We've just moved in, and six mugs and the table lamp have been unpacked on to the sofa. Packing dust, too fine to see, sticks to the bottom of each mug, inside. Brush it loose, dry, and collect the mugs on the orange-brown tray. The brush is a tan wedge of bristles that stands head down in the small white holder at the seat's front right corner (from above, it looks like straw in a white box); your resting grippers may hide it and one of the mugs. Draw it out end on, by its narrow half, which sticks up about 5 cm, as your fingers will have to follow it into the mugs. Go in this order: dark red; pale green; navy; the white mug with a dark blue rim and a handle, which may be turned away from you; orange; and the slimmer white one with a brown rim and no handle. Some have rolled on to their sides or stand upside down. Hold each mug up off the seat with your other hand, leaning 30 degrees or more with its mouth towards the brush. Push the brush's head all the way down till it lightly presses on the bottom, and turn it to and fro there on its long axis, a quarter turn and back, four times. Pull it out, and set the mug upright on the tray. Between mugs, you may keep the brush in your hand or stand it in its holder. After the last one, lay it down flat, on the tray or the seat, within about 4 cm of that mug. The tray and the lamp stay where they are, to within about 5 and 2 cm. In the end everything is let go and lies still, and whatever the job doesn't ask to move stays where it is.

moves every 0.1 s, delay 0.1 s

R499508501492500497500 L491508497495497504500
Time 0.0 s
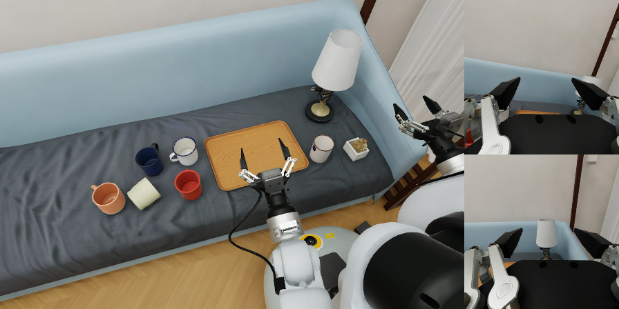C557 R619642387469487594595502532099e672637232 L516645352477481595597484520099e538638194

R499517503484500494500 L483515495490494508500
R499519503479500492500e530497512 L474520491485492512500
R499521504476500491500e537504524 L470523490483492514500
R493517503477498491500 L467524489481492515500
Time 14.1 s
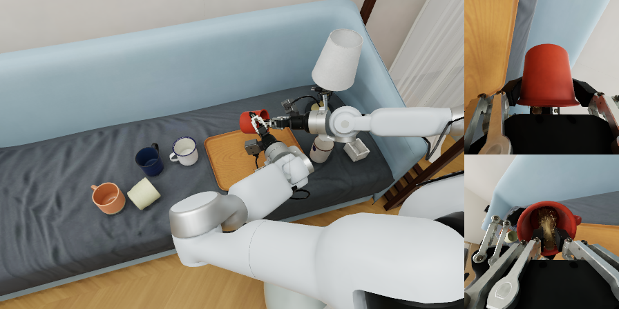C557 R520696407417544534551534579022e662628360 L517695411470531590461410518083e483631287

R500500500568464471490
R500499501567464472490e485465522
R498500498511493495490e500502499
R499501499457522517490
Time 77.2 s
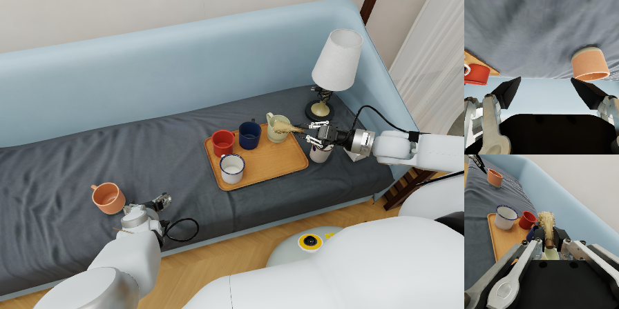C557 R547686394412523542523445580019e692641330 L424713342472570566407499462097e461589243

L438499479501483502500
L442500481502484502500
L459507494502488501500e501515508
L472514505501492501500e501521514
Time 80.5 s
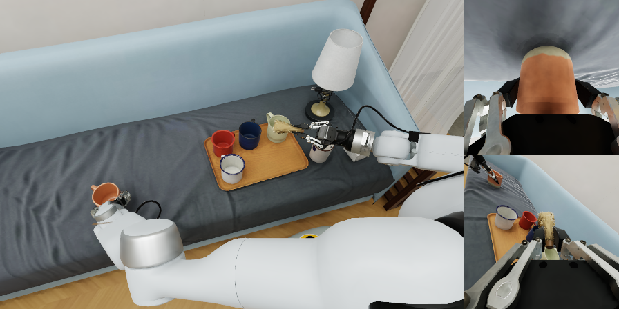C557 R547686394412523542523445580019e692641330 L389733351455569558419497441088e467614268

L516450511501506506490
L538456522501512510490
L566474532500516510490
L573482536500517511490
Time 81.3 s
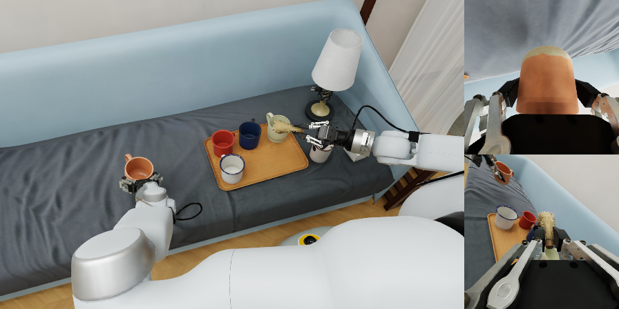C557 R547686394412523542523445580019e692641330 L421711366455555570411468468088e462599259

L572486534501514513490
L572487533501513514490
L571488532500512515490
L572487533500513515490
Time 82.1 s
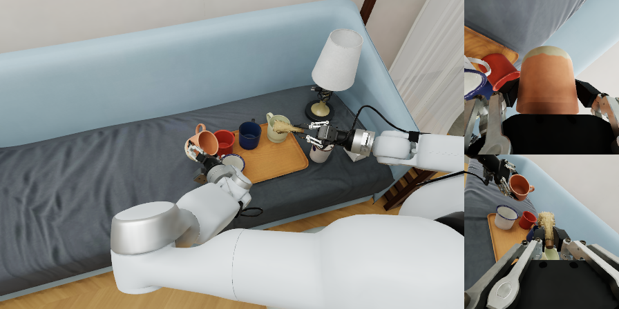C557 R547686394412523542523445580019e692641330 L476701391461536584431427499088e468611277

L571487531502510516490
L570488531501509516490
R500493503498498496490 L566488530501509516490
R500486506497495492490 L562486530502508516490
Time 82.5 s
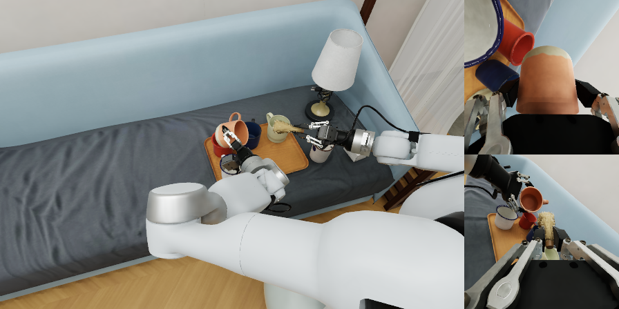C557 R547687393412527540521446582019e693640331 L502698403464527589451413507088e476619290

R500478511499495492490 L549488524502506513490
R500479512500496493490 L541490520502505510490
R500488506500498496490 L520493511502503506490
R501494504 L508495505
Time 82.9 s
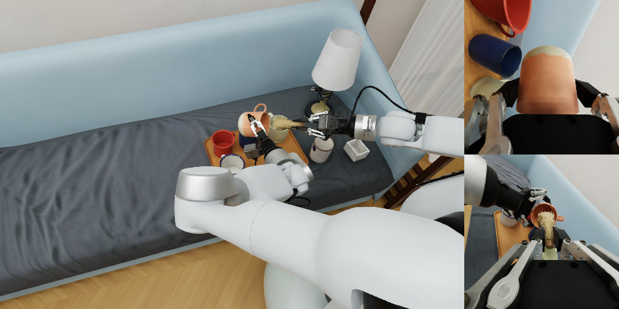C557 R546680396413535534511446583019e693636336 L518695410467522592464407509088e484623300

R501500502 L499496502
R501501501 L500495502
R501501501 L501495502
R501501501 L501496502
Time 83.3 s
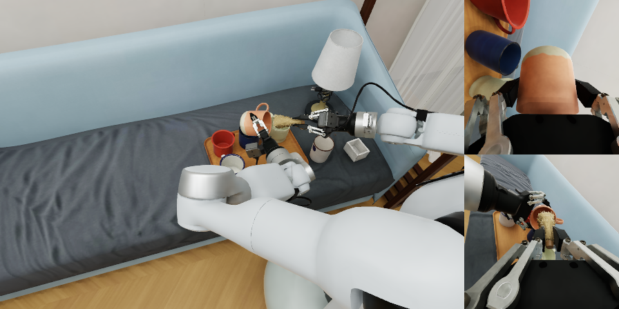C557 R546680396413535535511446583019e693635336 L517695410467521592465407509088e484624301

L501498501
hold
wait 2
R494505501
R488511502
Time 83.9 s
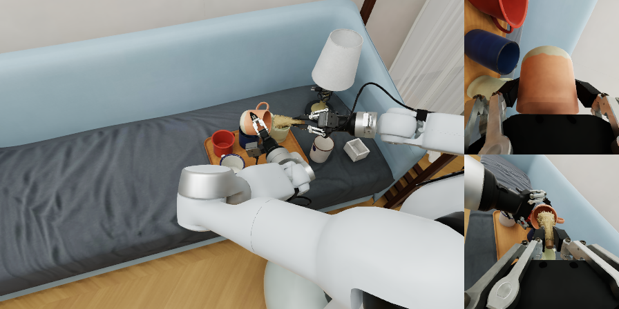C557 R546680397413536535511446583019e693636337 L517695410467520592465407508088e484624301

R479513505
R474512508
R471509510
R471510510
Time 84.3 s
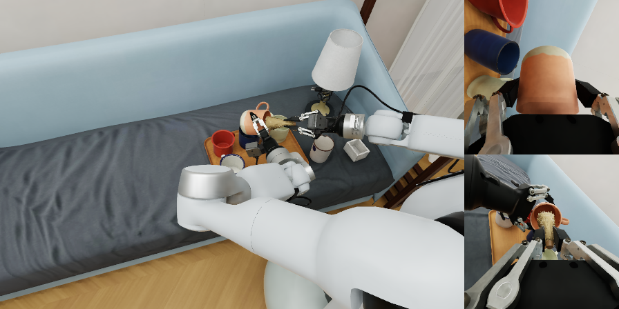C557 R538686400414536535511446583019e684640339 L517695410467520592465407508088e484624301

R471511511
R471511512
R472511511
R474510511
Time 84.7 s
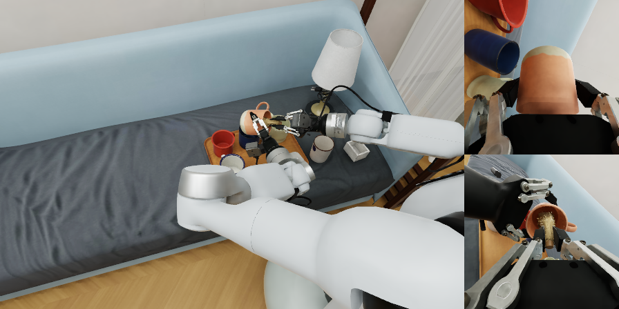C557 R527690405413536535511445583019e673643342 L517694410467520592465407508088e484624301

R479509509
R483506507
R490503503
R495501500
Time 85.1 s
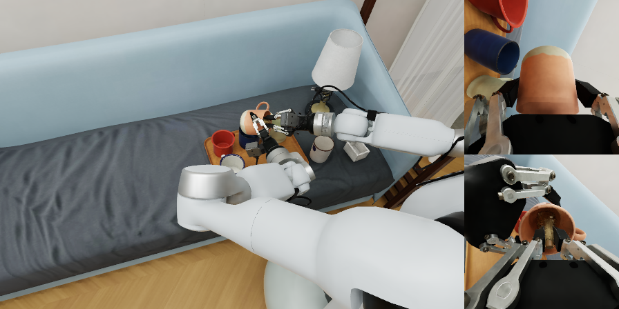C557 R521693407413536535511446583019e666645343 L517694410467520592465407508088e484624301

hold
hold
R499500499471512512490
R499500500442524523490
R499501499431528528490
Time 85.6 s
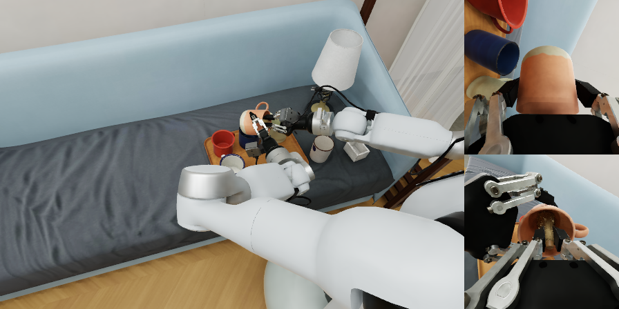C557 R521692408414537535532486594019e662649338 L517695410467520592465407508088e484624301

R499501499431529528490
R499501499431529528490
R499500499431529529490
R499499499489506506490
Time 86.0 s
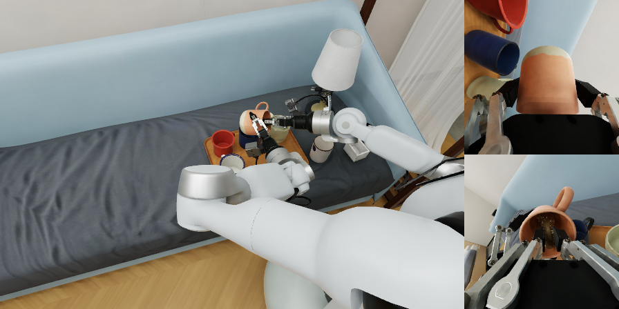C557 R521693407413538533550571550019e655658325 L517695410467520592465407508088e484624301

R499499499546482483490e533482536
R500500497568471472490e547469559 L502500500
R500500497570469471490 L503500500
R499499496569470471490 L503501500
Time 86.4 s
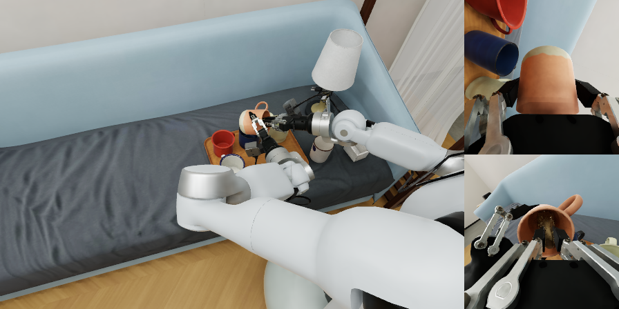C557 R521693408414536536541507591019e660653333 L517694411466520592465406508088e484624301

R499501497568470471490 L503501500
R500501498510494495490 L502501500
R501501500453518519490e489524470 L502501500
R500502499432529527490e478539448 L502501499
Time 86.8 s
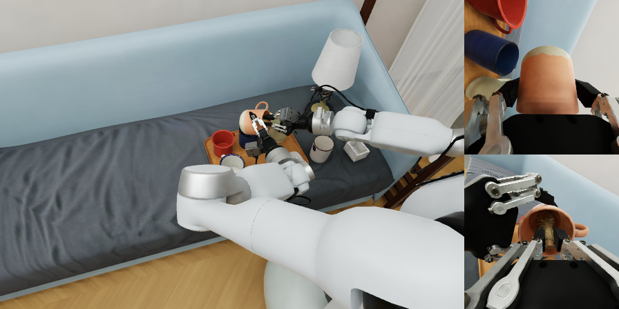C557 R521692408413537534531485594019e662648339 L517694411467520592465407508088e484624301

R500502498430530528490
R499500498431529529490
R499500499432529529490
R499500499489506506490e498502495
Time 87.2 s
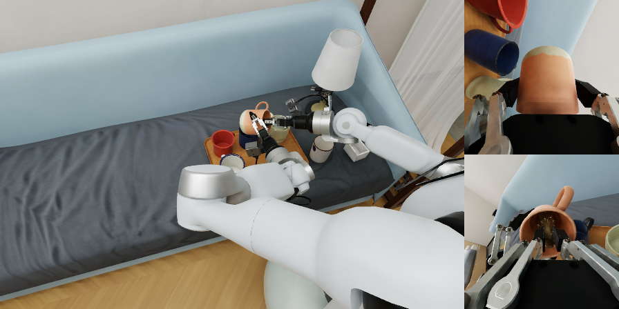C557 R521693407413537533548578539019e656658325 L517694411467520592465407508088e484624301

R499499498546482483490e535481539
R501500497569470471490 L502500500
R500499498569470471490 L502500500
R498499497569470472490
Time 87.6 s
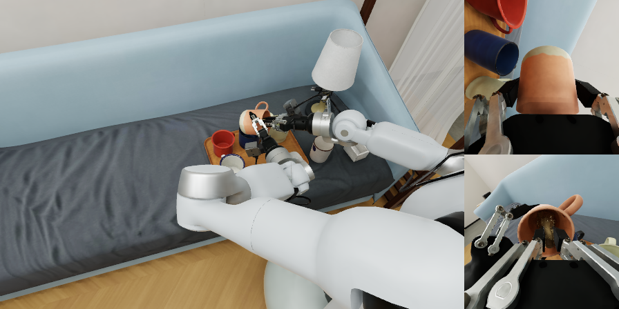C557 R521693408414536536541507591019e661652333 L517694411467520592465407508088e484624301

R498500496569470472490
R500501497511494495490
R501502499452518518490e489524470
R500502499432528527490e478539449
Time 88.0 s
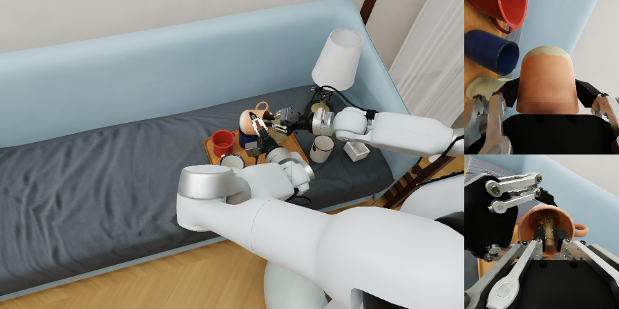C557 R521692408413537534531485594019e663648339 L517694410467520592465407508088e484624301

R499501498431530529490
R499501499430530528490
R499500499431529528490
R498498499489505506490e498502495
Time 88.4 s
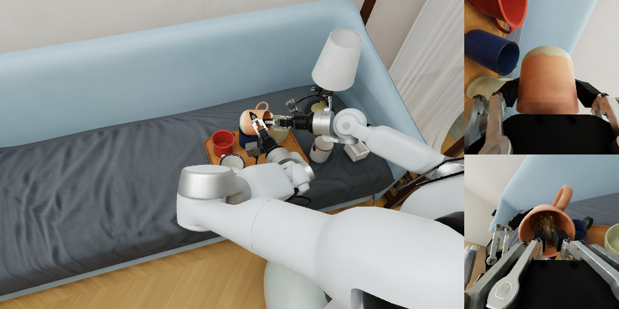C557 R521693407414538533549578539019e656658325 L517694410467520592465407508088e484624301

R498498498546482484490e534481538
R500499498569470472490 L502500500
R500500498569470471490 L502500500
R499499497569470472490 L502500500
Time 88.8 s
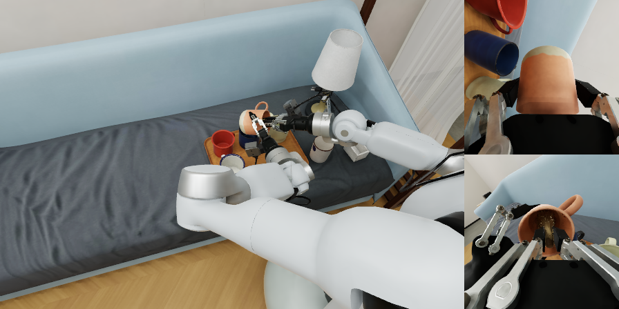C557 R521693408414536535544521587019e660653332 L517694411467520592465406508088e484623301

R499500496569470472490
R500501497510494495490
R500501499452519518490e489524469
R500501500432529527490e479539449
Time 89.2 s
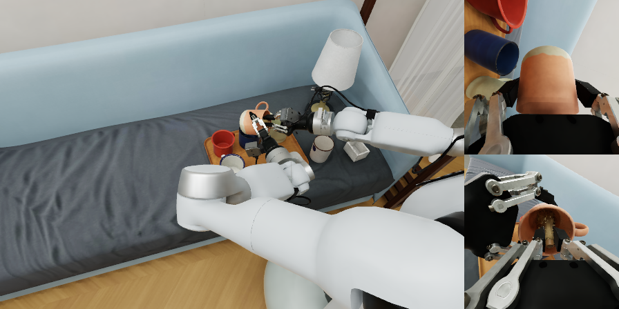C557 R521692408414537534531486594018e663648339 L517694411467520592465407508088e484624301

R499501498431529529490
R499500498432529529490
R499501499431529528490
R499500499488506506490
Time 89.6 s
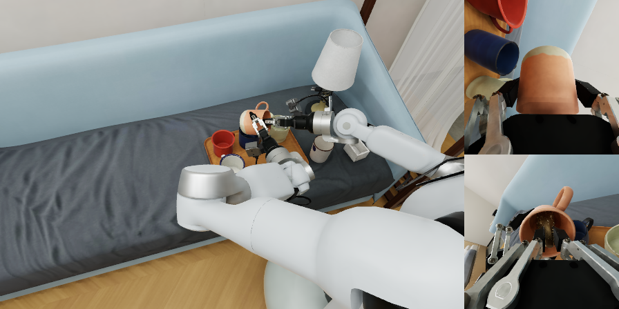C557 R521693407413538533549578539018e656657326 L517694411467520592465407508088e484624301

R498498499546482483490e532481537
R499499498568471472490e545468559
R500499498570470471490 L502500500
R499499497569470472490
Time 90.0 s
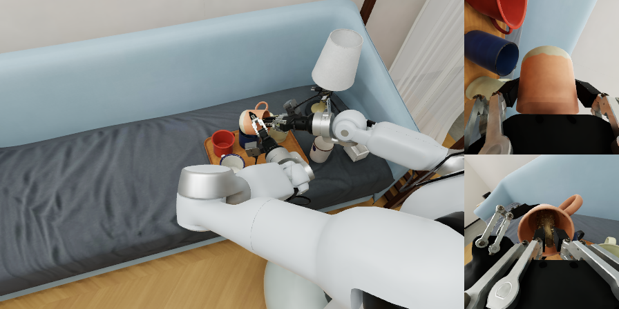C557 R521693408414536536541507591018e661652334 L517694411467520592466406508088e484623301

R499500496569470471490
R499500497539482483490
R500501498510494495490
hold
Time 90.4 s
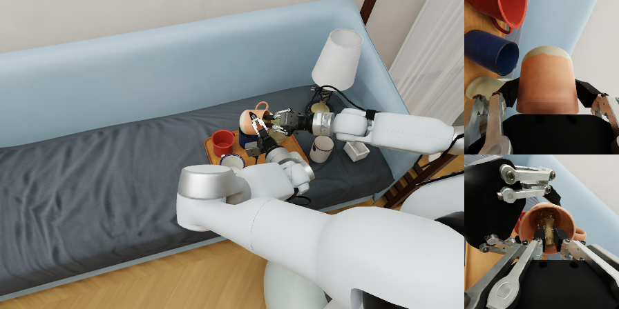C557 R521692407413536535511446583018e666643346 L517694411467520592465407508088e484624301

Re499503496
Re499503496
hold
R499501498
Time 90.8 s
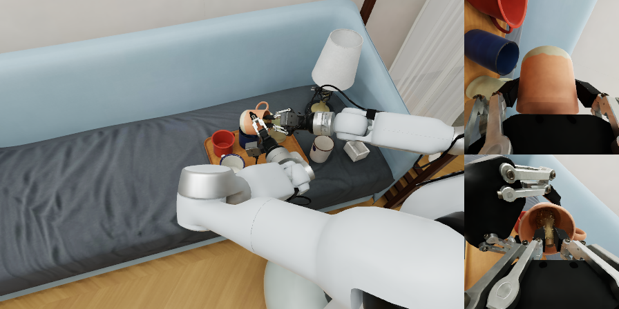C557 R521692408413536535511446583018e667643345 L517694411467520592465407508088e484624301

R499501498
R514494492
R530487486
R545482481 L497501499
R551480479 L494502499
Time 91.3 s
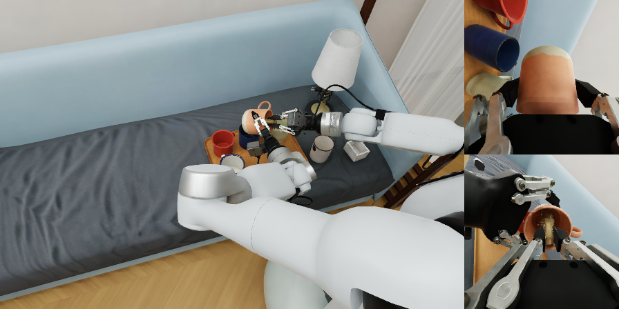C557 R531688404413536534511446583018e677640343 L519694411468520593465407508088e485623301

R551480478 L495502499e501495506
R548480479 L497501500e501494507
R540483483e539484480 L502503496499497490490
R533485486e531486482 L504508490498494478490
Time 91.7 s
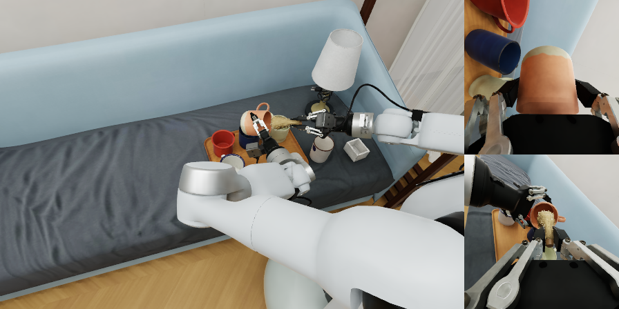C557 R547682397413536534511446583018e693634338 L518695410467522592463408508088e484623301

R526488489 L508516482497491468490
R522490490 L510518479496488464490
R513494494 L511519477496485462490
R505498497 L512519478496483462490
